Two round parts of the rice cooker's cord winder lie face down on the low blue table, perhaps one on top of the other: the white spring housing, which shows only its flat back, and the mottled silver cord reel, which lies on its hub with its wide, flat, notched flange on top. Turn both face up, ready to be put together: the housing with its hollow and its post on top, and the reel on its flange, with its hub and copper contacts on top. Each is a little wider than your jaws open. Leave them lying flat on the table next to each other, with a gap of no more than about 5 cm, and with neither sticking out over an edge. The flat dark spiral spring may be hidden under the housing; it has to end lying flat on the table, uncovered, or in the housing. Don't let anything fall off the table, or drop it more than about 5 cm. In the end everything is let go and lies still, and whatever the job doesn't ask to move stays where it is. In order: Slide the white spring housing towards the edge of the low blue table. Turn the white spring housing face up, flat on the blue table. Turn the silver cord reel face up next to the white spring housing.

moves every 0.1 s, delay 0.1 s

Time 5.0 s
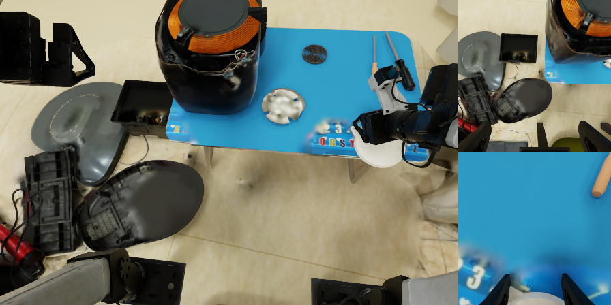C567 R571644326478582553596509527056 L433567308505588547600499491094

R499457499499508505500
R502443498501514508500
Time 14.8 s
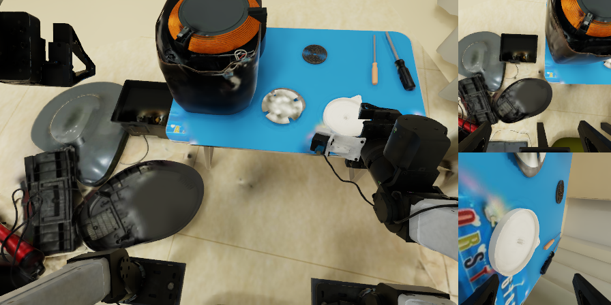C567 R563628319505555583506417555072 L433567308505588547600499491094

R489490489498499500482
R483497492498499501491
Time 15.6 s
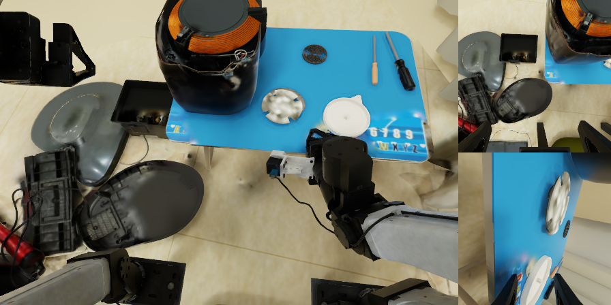C567 R536641313498557582493418557037 L433567308505588547600499491094

R466489518519508507494
R474491515515507507500
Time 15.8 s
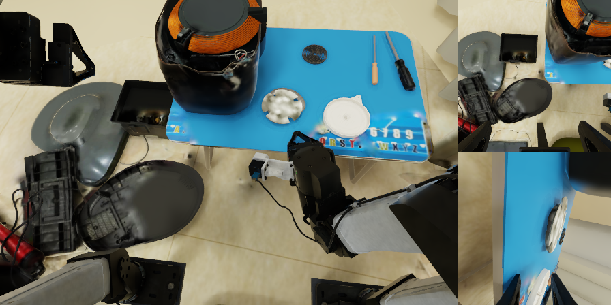C567 R527641316498549587495413549033 L433567308505588547600499491094

R490492509509506506500
R498492508506506505500
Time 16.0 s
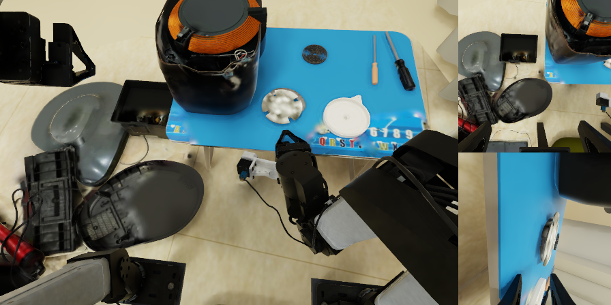C567 R524641317498545589497411545032 L433567308505588547600499491094

R501492506504504504500
R501493505503503504500
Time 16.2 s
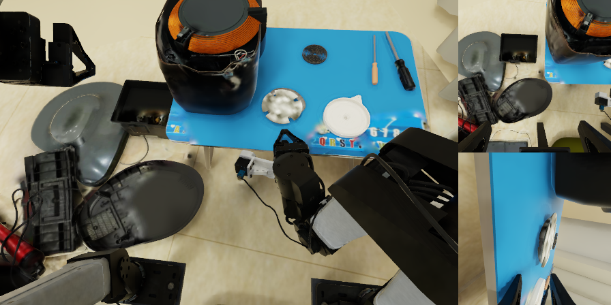C567 R525641317499544590498410544032 L433567308505588547600499491094

R500494505503503503500
R500495505502503503500
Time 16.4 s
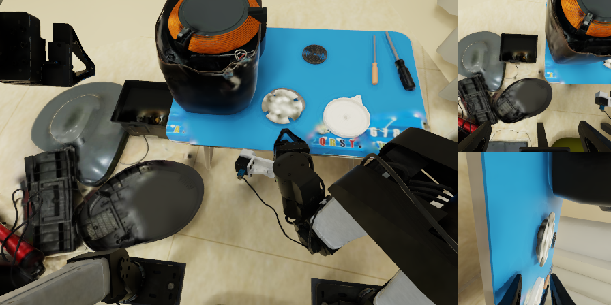C567 R525640318499543590499410543032 L433567308505588547600499491094

R500496504502502502500
R500498502
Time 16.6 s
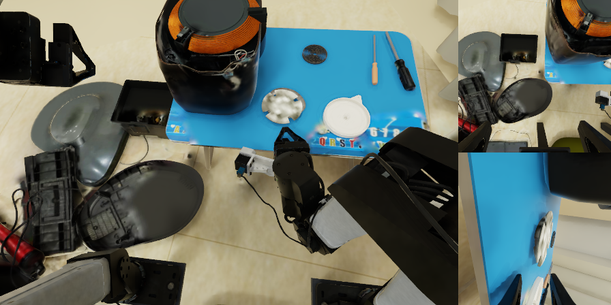C567 R525639318500542591501409542032 L433567308505588547600499491094

hold
hold
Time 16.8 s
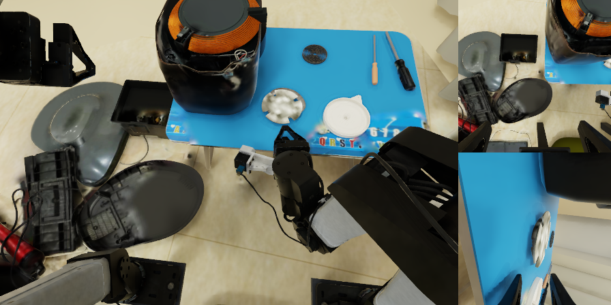C567 R525639319500542591501409542032 L433567308505588547600499491094

hold
R499506507
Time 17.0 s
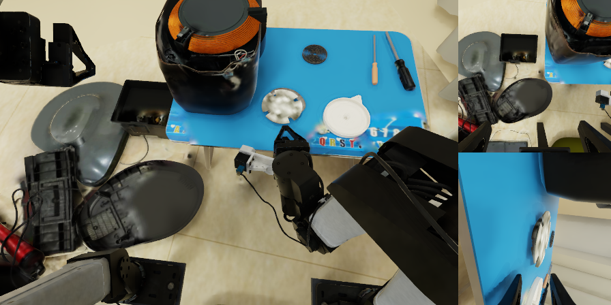C567 R525639319500542591501409542032 L433567308505588547600499491094

R498511513
R499509519
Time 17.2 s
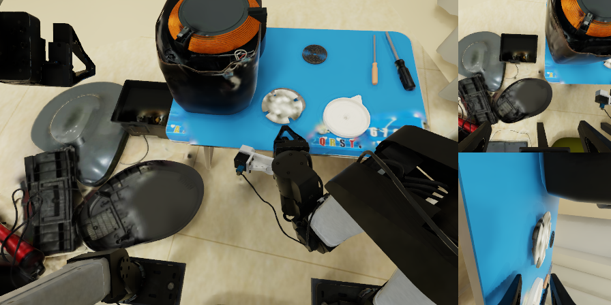C567 R524641320500542591501409542032 L433567308505588547600499491094

R500503521
R502503520
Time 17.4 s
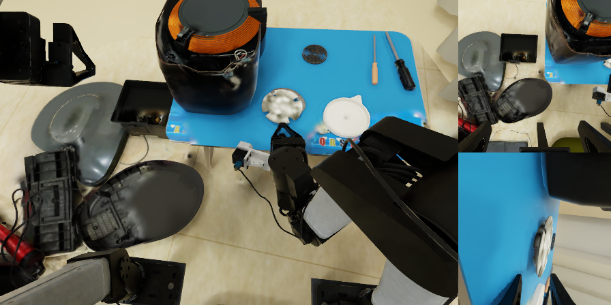C567 R524641324501540591503409540031 L433567308505588547600499491094

R500504519498498498500
R499505517497497498500
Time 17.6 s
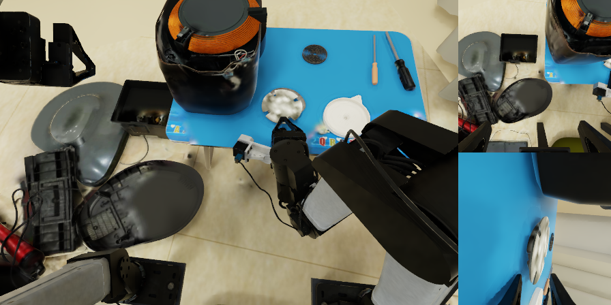C567 R524640327502539592505408539031 L433567308505588547600499491094

R499506514496497497500
R500508508496497497500
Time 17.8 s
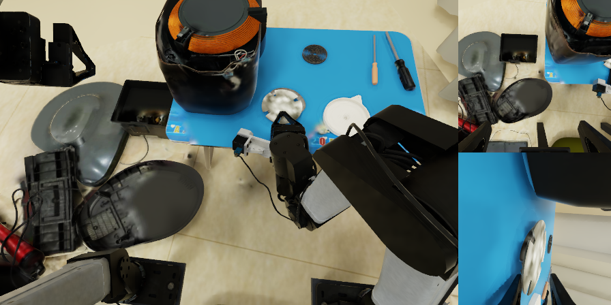C567 R524640330501539592505408539031 L433567308505588547600499491094

R500508503496497496500
R500507500497497497500
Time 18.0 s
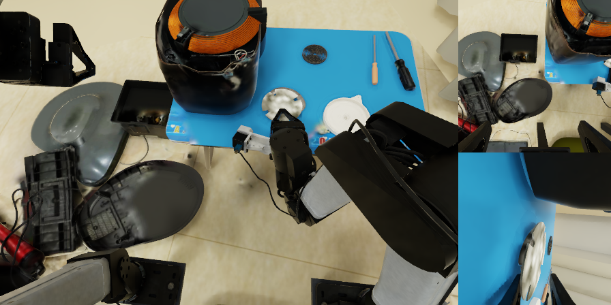C567 R524640331501540592505408540031 L433567308505588547600499491094

R501506500497498497500
R501500502498498497500
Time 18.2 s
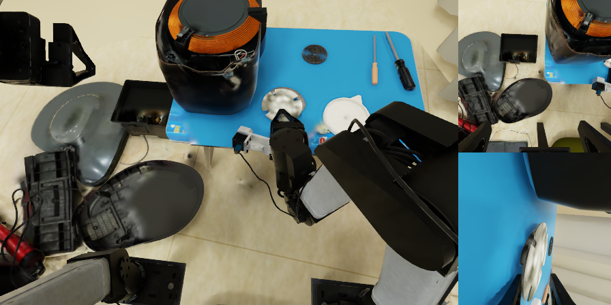C567 R524640331501540592505408540031 L433567308505588547600499491094

R501494503498498497500
R501488504498498498500
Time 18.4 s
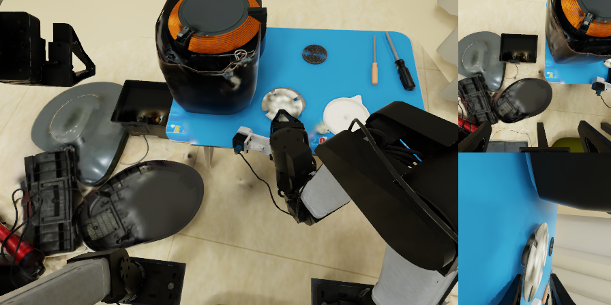C567 R524641331501541591503409541031 L433567308505588547600499491094

R500482504
R500480504500499499493
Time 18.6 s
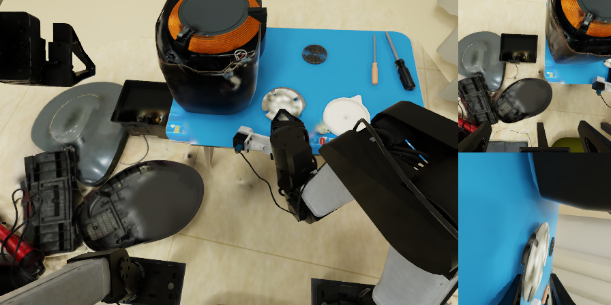C567 R524640331501542591503409542031 L433567308505588547600499491094

R499482504500499499493
R499487503500499499487
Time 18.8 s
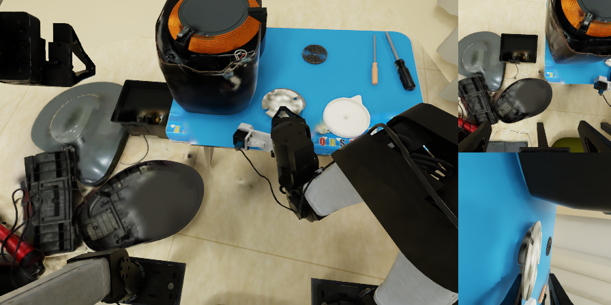C567 R524638332501542591503409542025 L433567308505588547600499491094

R499490502500499499490
R499490502501499499494
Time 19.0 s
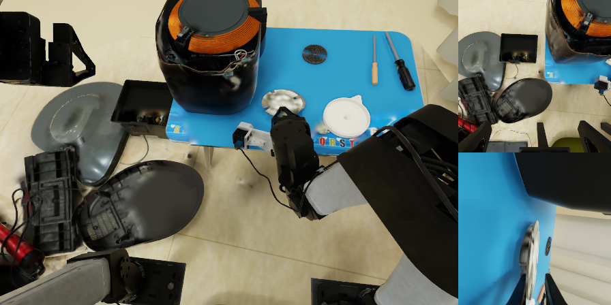C567 R524638331501544590502410544016 L433567308505588547600499491094

R499489503
R499488503
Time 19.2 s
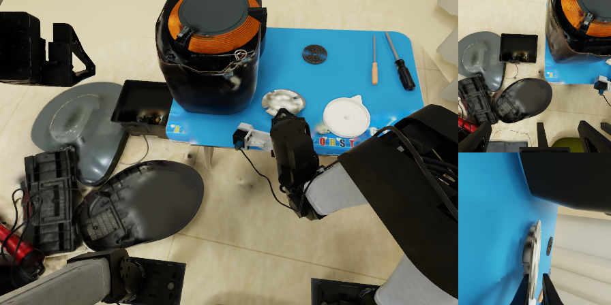C567 R524638331501544590502410544016 L433567308505588547600499491094

R498488503503498500500
R499489503503499501492
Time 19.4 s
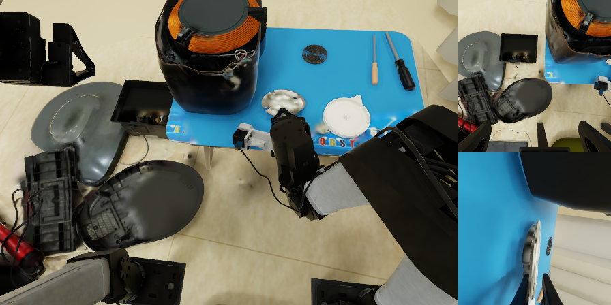C567 R524637331501544590501410544016 L433567308505588547600499491094

R499493503502499501492
R500496502
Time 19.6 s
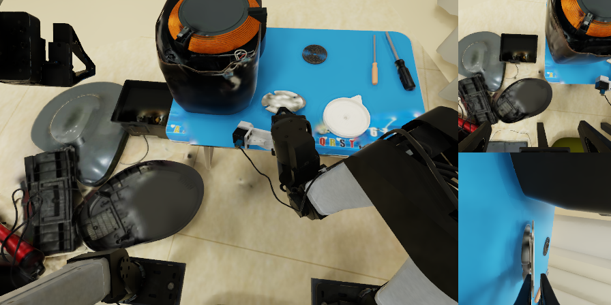C567 R524636332500543590501410543006 L433567308505588547600499491094

R500497502
R499497501
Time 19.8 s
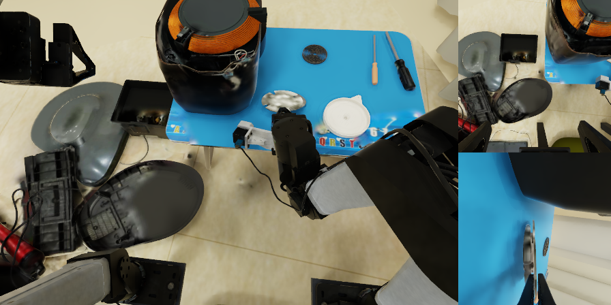C567 R524636332500543590501410543006 L433567308505588547600499491094

R499497501
R500497501501500500493
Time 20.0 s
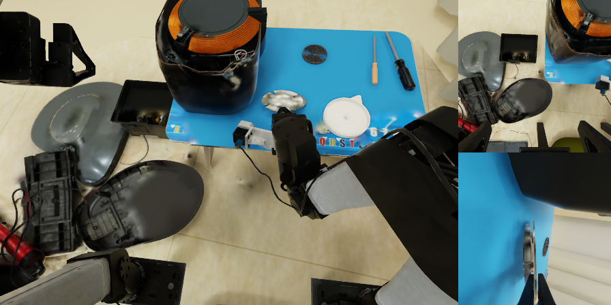C567 R524636332500543590501410543006 L433567308505588547600499491094

R499498501501500500493
hold
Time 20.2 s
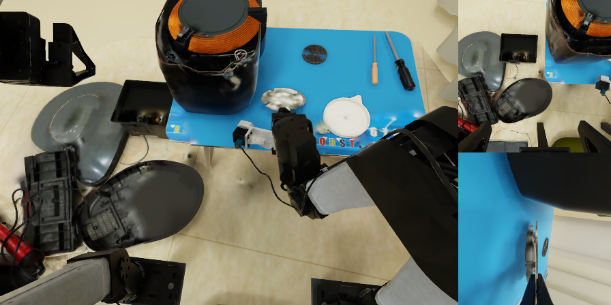C567 R524636332499543590501410543003 L433567308505588547600499491094

hold
hold
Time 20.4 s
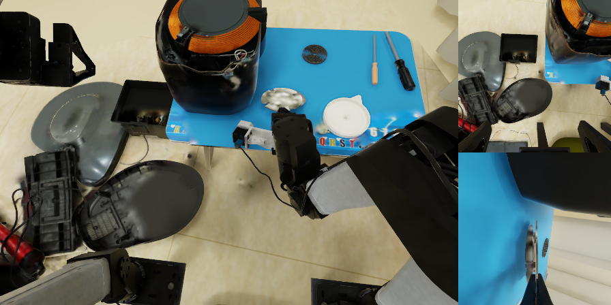C567 R524635332499542591501409542003 L433567308505588547600499491094

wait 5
R502487500500504510498
R503474501500507520498
R505465501500512537498
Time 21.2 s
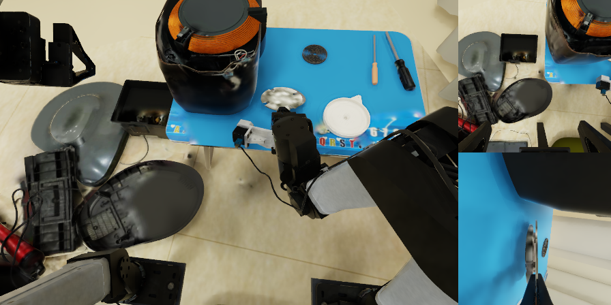C567 R524633332499542591507409542003 L433567308505588547600499491094

R507464501499515550498
R509477500495517561498
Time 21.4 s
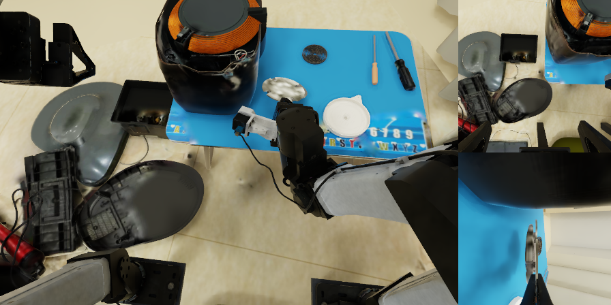C567 R524622334496537593529412536003 L433567308505588547600499491094

R509488498492518567498
R508495497490518572498
